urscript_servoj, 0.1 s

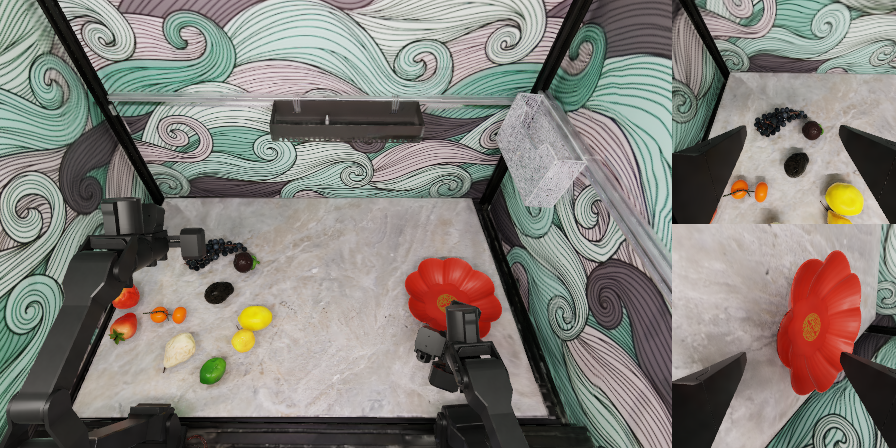R joints 4 34 24 -43 10 -70, 199 -323 98, 61 -14 -78, 73 -29 62, 86. L joints -1 69 74 -44 0 -1, 350 299 289, 77 -1 -64, 0 -100 1, 86. Camera -128 -56 894, 65 0 -76, -1 -100 0
servoj([0.0679, 0.5895, 0.4246, -0.7491, 0.1795, -1.2182]) # right
rq_move(0) # right
servoj([-0.0130, 1.2056, 1.2903, -0.7762, -0.0034, -0.0231]) # left
rq_move(0) # left

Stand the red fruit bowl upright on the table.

servoj([0.0518, 0.6027, 0.3811, -0.6905, 0.1709, -1.2298]) # right
rq_move(133) # right
